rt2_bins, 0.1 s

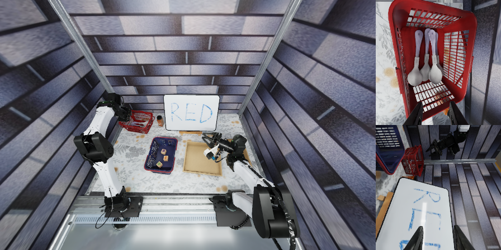R 308 -158 254, 50 87 -1, 1 0 100, 40. L 527 377 187, 48 0 -87, 87 -15 48, 35. Camera -50 -58 799, 63 0 -77, -1 -100 0

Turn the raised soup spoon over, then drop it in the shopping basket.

0 128 128 128 128 128 128 148 128 128 128 128 128 128 158
